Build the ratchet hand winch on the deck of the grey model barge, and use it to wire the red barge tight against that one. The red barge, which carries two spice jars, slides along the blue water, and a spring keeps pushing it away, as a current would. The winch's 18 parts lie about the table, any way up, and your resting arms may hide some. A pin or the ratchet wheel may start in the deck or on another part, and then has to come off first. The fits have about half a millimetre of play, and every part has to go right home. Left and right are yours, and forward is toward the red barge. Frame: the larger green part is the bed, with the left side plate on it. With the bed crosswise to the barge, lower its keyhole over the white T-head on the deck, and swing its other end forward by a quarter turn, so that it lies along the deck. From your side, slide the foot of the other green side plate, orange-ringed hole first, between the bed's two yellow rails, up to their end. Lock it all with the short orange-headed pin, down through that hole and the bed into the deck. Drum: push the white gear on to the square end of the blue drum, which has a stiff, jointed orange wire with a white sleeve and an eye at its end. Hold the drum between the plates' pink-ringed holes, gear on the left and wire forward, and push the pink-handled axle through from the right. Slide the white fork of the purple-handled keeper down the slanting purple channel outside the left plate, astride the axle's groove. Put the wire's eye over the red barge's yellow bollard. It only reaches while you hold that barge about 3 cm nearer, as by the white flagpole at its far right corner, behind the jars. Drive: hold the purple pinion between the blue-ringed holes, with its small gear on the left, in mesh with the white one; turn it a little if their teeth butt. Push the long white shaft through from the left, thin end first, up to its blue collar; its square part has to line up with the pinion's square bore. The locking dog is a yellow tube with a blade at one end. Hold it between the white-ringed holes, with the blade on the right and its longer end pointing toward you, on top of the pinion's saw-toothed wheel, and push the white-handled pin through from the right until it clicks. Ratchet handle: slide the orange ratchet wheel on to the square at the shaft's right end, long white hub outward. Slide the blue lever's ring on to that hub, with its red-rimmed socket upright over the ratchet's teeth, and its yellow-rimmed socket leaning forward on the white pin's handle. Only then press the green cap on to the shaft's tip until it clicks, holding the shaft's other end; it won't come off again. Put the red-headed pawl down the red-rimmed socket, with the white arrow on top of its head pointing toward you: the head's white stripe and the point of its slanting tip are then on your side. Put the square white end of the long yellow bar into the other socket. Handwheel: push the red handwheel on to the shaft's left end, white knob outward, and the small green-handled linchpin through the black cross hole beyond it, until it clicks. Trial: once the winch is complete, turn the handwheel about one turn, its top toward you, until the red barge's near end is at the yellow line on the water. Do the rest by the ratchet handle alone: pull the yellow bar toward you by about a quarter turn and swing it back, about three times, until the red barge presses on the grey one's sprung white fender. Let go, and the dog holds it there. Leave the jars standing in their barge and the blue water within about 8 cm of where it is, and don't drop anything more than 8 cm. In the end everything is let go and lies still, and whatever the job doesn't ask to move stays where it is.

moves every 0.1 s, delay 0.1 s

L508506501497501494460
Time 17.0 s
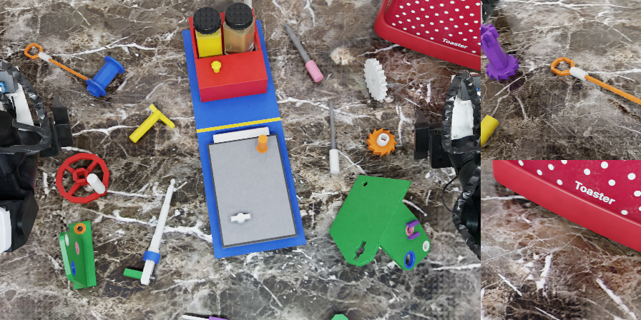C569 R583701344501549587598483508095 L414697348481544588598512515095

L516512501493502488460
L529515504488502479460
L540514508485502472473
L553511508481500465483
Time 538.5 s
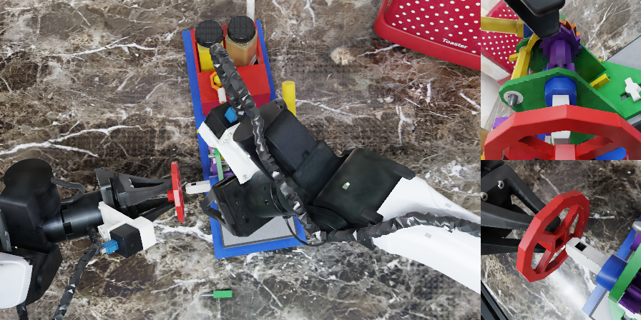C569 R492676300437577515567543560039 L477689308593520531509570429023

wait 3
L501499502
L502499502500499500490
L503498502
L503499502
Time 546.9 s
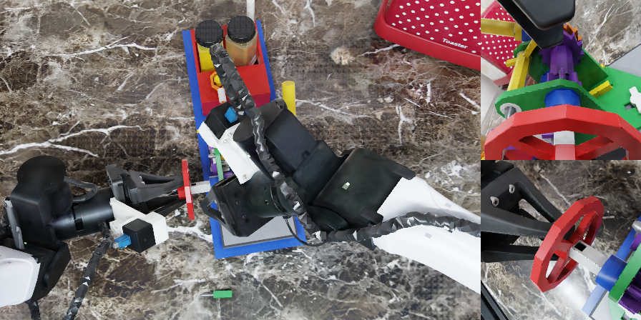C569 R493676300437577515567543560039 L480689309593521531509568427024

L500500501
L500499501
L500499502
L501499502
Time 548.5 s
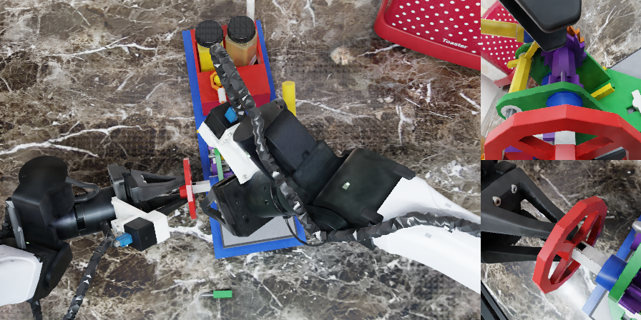C569 R493676300437577515567543560039 L481689310593520531510568427024

L505500502502499500490
L510499505502498500490
L514499505
L516498504499499499490
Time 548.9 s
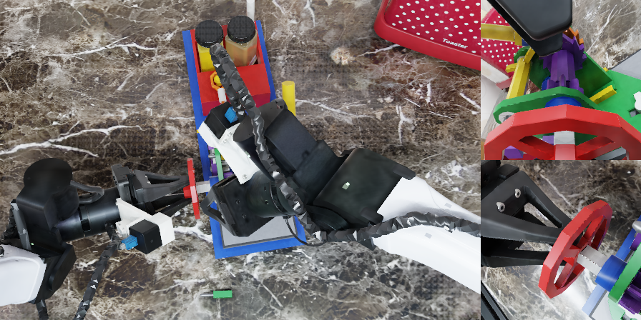C569 R493676300437577515567543560039 L483689310593520532510570429024

L515498503
L513498501497502499490
L509499501497502499490
L506499500497502499490
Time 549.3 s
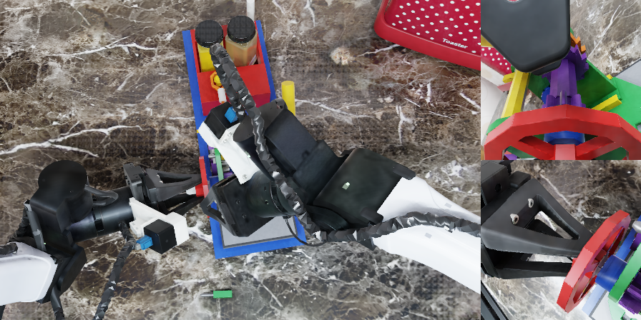C569 R493676300437577515567543560039 L487689310592520533510571430024

L504499500497501499490
L503499500497501499490
L503499500497501499490
L503499500498501499490
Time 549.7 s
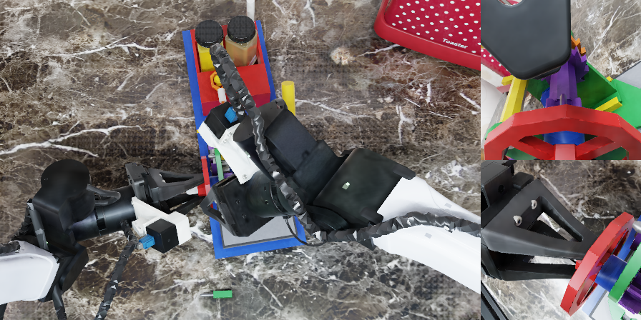C569 R493676300437577515567543560039 L487689310592520533510571430024

L503499500
L502498500
L502498500
L502499500
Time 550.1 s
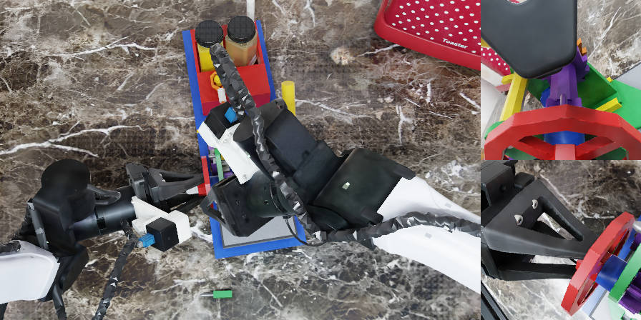C569 R493676300437577515567543560039 L487689311592520533510570429024

L502499500
L502499499
L502499499
L502499500
R500500500500500500481 L501500500500501500528
R500500501500500500481 L500501500499500500528
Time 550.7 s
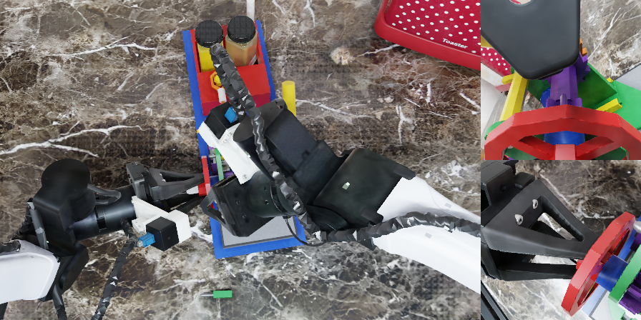C569 R493676300437577515567543560035 L488689311593520532510569429025

R500500501500500500490 L498501500499500500523
L492504500
L487505498498498501500
L484506495497499502500
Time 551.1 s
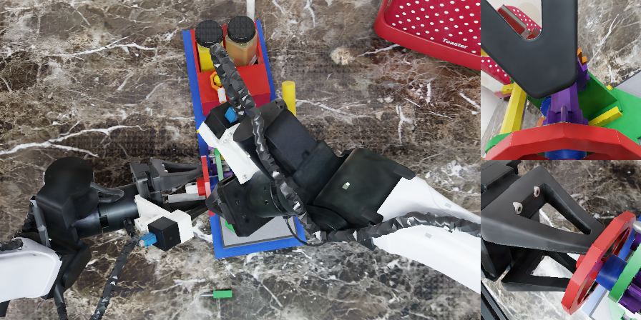C569 R493676300437577515567543560021 L489688310594519530509569429050

L477506491496499503500
L472506486496500503500
L469507479495500504500
L469509473493501504500
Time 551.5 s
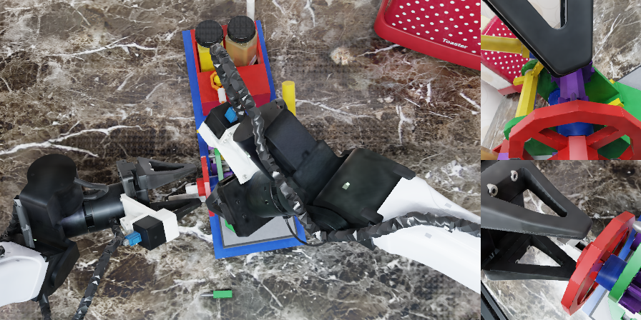C569 R493676300437577515567543560021 L484686310593519531510569429050

L469507468492500504500
L469506466492499503500
R500501499 L474498480492496503500
R501502498499499499500 L479491495493493503500
